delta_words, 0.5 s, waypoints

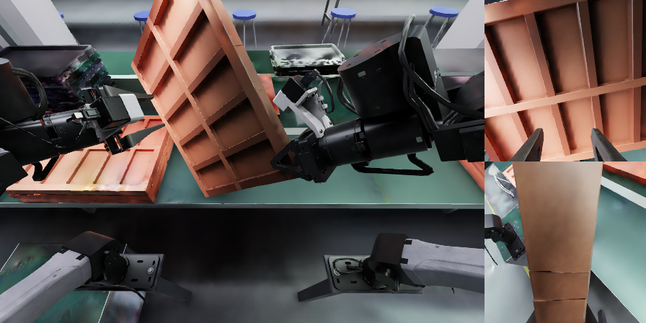R 67 279 223, -66 68 31, 62 27 73, 24. L -169 228 294, 73 22 64, 29 75 -59, 49. Camera 551, -1 79 62, 100 1 0

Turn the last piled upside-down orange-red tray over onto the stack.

R left 19 up 33 tipaway 1 ccw 3 tipleft 8 close 24 L right 3 up 3 away 12 tipaway 2 ccw 2 tipright 2 open 1
